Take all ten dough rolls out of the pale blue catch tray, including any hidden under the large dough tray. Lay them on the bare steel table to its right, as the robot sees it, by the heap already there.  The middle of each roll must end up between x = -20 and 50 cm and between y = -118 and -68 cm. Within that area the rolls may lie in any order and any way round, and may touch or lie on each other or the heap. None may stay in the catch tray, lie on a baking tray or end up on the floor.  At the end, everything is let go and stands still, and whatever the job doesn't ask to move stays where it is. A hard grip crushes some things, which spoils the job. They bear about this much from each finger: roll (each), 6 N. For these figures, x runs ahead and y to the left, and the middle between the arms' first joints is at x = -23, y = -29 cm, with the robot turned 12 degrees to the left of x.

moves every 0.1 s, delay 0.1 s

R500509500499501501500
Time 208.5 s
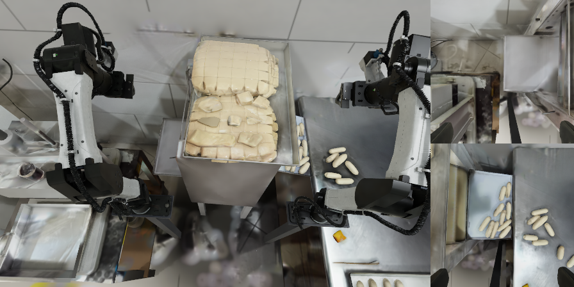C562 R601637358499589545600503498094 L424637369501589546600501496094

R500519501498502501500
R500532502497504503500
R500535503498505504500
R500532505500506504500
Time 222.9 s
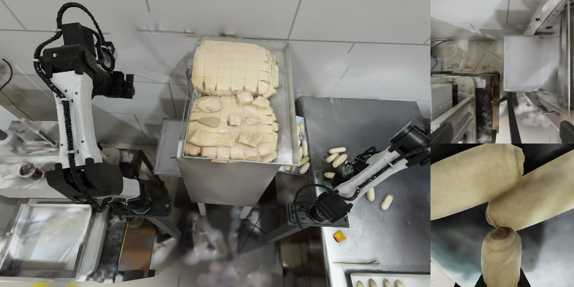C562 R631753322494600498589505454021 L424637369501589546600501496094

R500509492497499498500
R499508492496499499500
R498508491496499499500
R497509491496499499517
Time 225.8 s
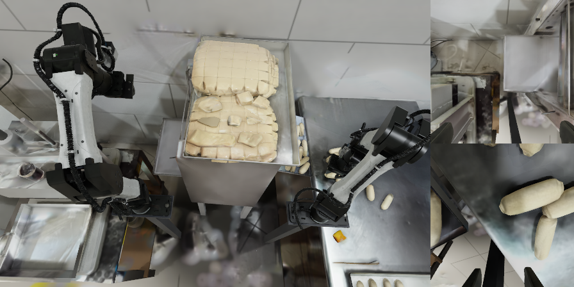C562 R623736338491600496587506452037 L424637369501589546600501496094

R470493531500510510500
R466493537500509511500
R470493529500508510500
R470493530499509510500
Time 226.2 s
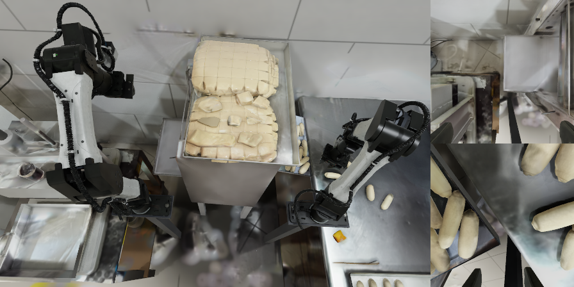C562 R617735349487599499585511448037 L424637369501589546600501496094

R469493531499509510500
R465493537499508510500
R470492529499507509500
R470493528499508509500
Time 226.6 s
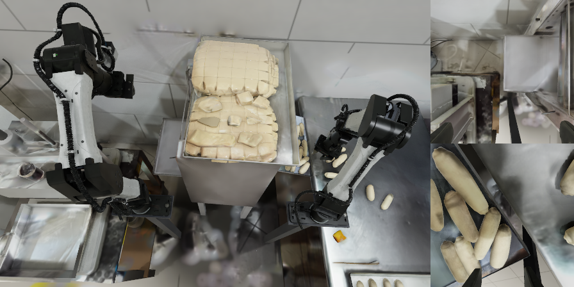C562 R611735359483598501582515444037 L424637369501589546600501496094

R469494528498508509500
R466495532498507509500
R472494523499505508500
R475497518498505507500
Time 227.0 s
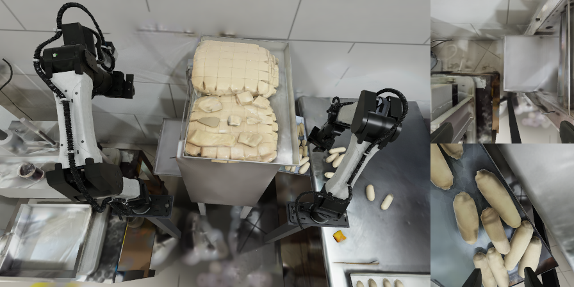C562 R605735369479598503579518441037 L424637369501589546600501496094

R478500513497505507500
R477502516498504506500
R477501515499503506500
R480501511499503506500
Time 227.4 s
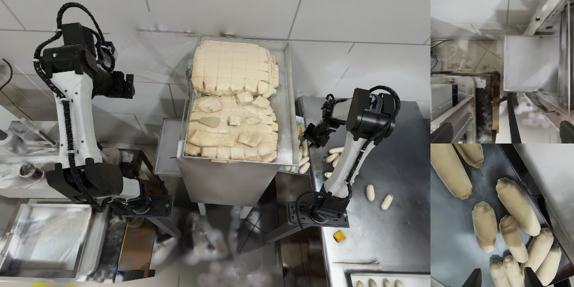C562 R601737373477597502577519439037 L424637369501589546600501496094

R484502509500503505500
R486503508500503505500
R487503509501502504500
R488500510502501504500
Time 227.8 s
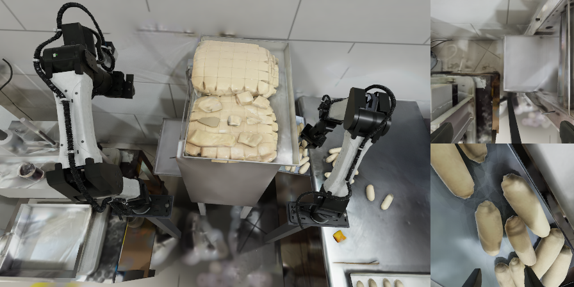C562 R599739373476597500575519437037 L424637369501589546600501496094

R489497512503501504500
R490495512503501504500
R490495512503501504500
R490495512503501504500
R490495512503501504500
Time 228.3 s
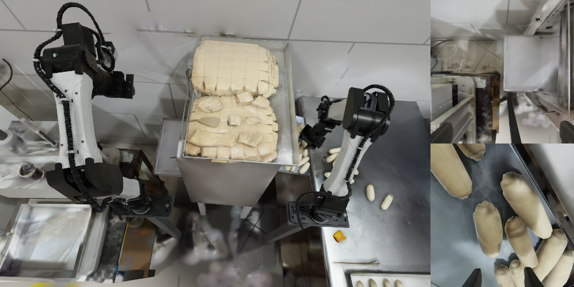C562 R598740373476597500575519437037 L424637369501589546600501496094

R491499510502501503500
R493503506
R495506502
R497505500
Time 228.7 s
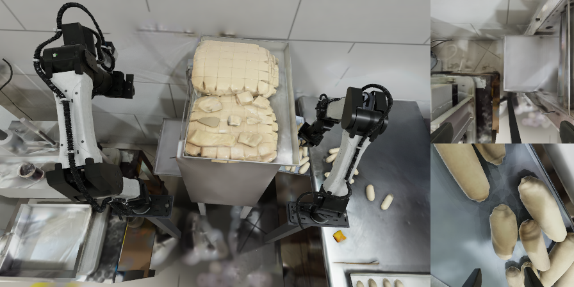C562 R596740376473596502574522437037 L424637369501589546600501496094

R499502501
hold
hold
hold
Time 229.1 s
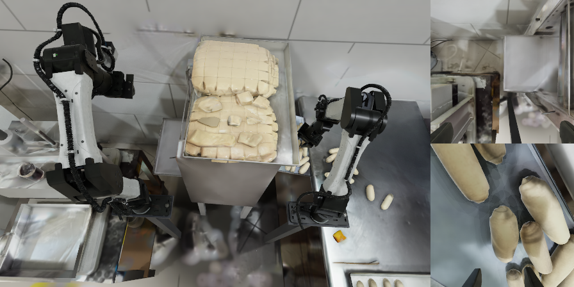C562 R596741376473596502574522437037 L424637369501589546600501496094

R497505502501499500500
R495510504502498500500
R493513503502497500500
R493514502501497500500
R494514502
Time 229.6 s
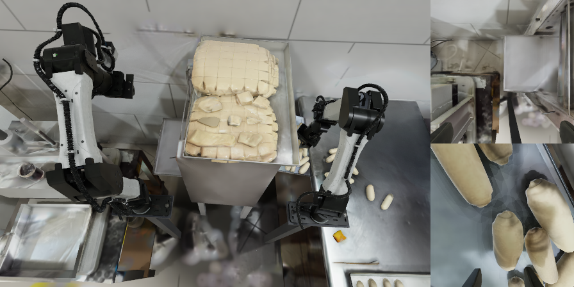C562 R594744376473596502575523438037 L424637369501589546600501496094

R495514501
R496513502
R497512503
R497510503
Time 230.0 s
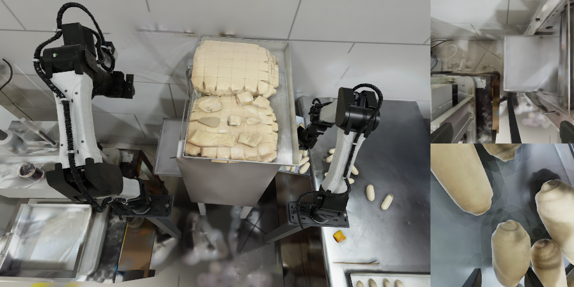C562 R593748376473596502576522439037 L424637369501589546600501496094

R497510503
R497507503
R498506503
R499503501
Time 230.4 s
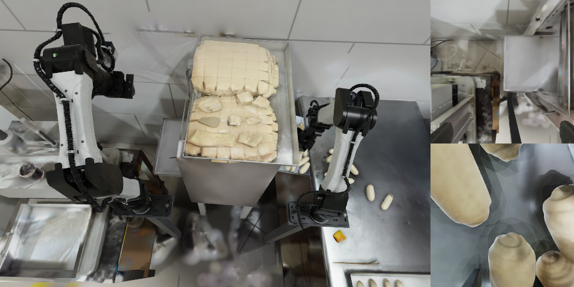C562 R592751376473596502576523439037 L424637369501589546600501496094

R499502499500499500500
R499502498
R499502498
R499502499
R499502499
R499502499500499500485
R499502499500499500485
